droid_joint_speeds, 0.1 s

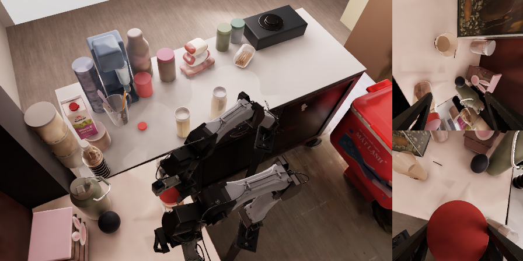R joints 58 129 134 -62 2 2, 304 246 196, 31 44 -84, 82 -58 0, 85. L joints 40 76 85 -66 0 -91, 247 427 269, 42 36 -83, 62 55 55, 92. Camera 125 590 1209, 14 -51 -85, -96 -26 0

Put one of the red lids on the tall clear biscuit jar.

[-0.01, -0.26, -0.57, 0.50, -0.02, -0.03, 0.20, 0.00, 0.00, 0.00, 0.00, 0.00, 0.00, 0.00]
